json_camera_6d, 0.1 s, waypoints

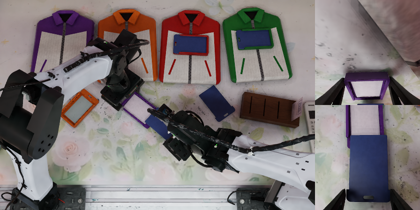R 52 82 855, -37 -6 93, 67 -71 22, 66. L -87 -18 902, 17 42 89, 64 -73 22, 66. Camera 872, -1 -30 -95
{"right": {"position": [0.052, 0.082, 0.855], "rotation": [-0.648, -0.699, -0.302, 0.668, -0.712, 0.215], "gripper": 0.066}, "left": {"position": [-0.087, -0.018, 0.902], "rotation": [-0.745, -0.537, 0.396, 0.645, -0.732, 0.221], "gripper": 0.066}}

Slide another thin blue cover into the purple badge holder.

{"right": {"position": [0.052, 0.089, 0.864], "rotation": [-0.678, -0.687, -0.262, 0.649, -0.726, 0.226], "gripper": 0.056}, "left": {"position": [-0.087, -0.018, 0.902], "rotation": [-0.743, -0.539, 0.397, 0.647, -0.731, 0.218], "gripper": 0.056}}
